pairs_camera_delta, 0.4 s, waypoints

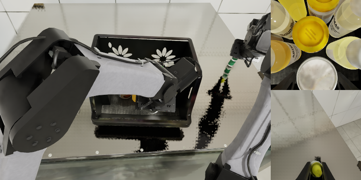R 428 -155 783, 20 -12 97, 95 27 -16, 20. L 60 42 641, -2 19 98, 100 7 1, 73. Camera 556, 5 -64 -76

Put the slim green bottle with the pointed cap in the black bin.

R: position x=-33 y=+5 z=-69 rotation rx=-2.3 ry=-0.4 rz=+0.3 grip=-20 | L: position x=-39 y=-17 z=-68 rotation rx=+0.7 ry=+0.5 rz=+0.2 grip=-1
